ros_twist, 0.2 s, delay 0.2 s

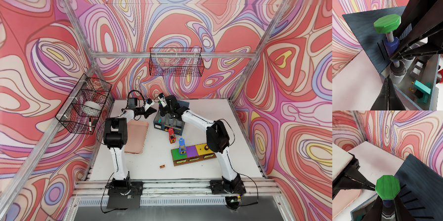R 503 96 174, 67 52 -52, 61 -79 0, 20. L 499 144 132, 34 -86 -37, -93 -36 -1, 0. Camera -121 64 886, 64 -1 -77, -1 -100 0

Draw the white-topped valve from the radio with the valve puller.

right_twist: {linear: {x: -0.015, y: -0.011, z: -0.010}, angular: {x: 0.16, y: -0.19, z: 0.03}}
right_gripper: {position: 0.003}
left_twist: {linear: {x: 0.000, y: 0.000, z: 0.000}, angular: {x: 0.00, y: 0.00, z: 0.00}}
left_gripper: {position: 0.000}
